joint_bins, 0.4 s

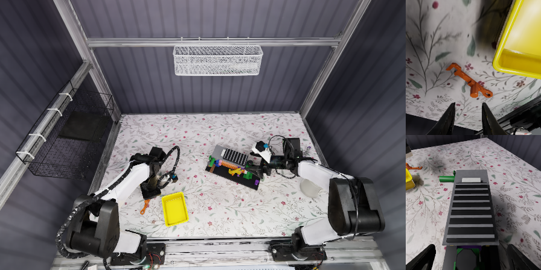R joints 1 87 44 -10 -53 -46, 332 -161 122, 35 80 -48, 91 -41 -1, 87. L joints -15 81 53 -64 -10 51, 212 280 74, -1 20 -98, -91 -40 -8, 33. Camera -123 62 872, 63 -1 -78, -2 -100 0

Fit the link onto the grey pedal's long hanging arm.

128 128 128 128 128 128 235 136 133 130 126 127 133 90
